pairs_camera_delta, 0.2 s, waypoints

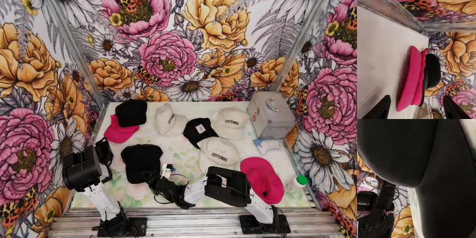R -159 284 848, -75 -24 61, 24 76 60, 63. L -399 138 956, -19 -50 84, -8 -85 -53, 70. Camera 866, -1 -65 -76

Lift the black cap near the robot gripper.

R: position x=-2 y=-2 z=+5 rotation rx=+0.4 ry=+0.4 rz=-1.6 grip=-16 | L: position x=+0 y=+0 z=+0 rotation rx=+0.0 ry=+0.0 rz=+0.0 grip=-1
